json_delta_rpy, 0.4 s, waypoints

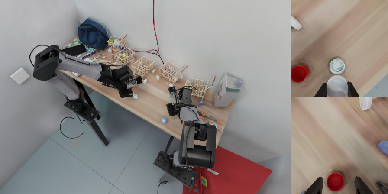R 277 -148 53, 38 38 -85, 76 -64 5, 52. L 221 105 59, 33 -30 -90, -66 -75 1, 32. Camera -186 -247 907, 44 27 -86, 53 -85 0

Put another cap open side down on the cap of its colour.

{"right": {"position": {"x": -0.5, "y": -0.5, "z": 0.1}, "rotation": {"roll": -0.2, "pitch": -0.3, "yaw": 0.1}, "grip": 0.58}, "left": {"position": {"x": 0.4, "y": 1.5, "z": 1.5}, "rotation": {"roll": -0.2, "pitch": -0.1, "yaw": 0.5}, "grip": 0.23}}
